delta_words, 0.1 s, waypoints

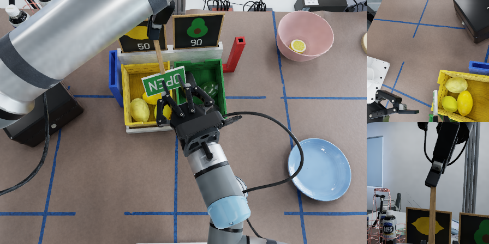R -17 495 267, -37 5 93, 93 0 37, 36. L -58 410 345, -20 88 -43, -32 35 88, 10. Camera 786, 2 95 33, 100 -2 0

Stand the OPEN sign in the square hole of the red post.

R right 0 tipaway 0 open 1 L right 7 near 3 tipnear 1 ccw 2 close 10
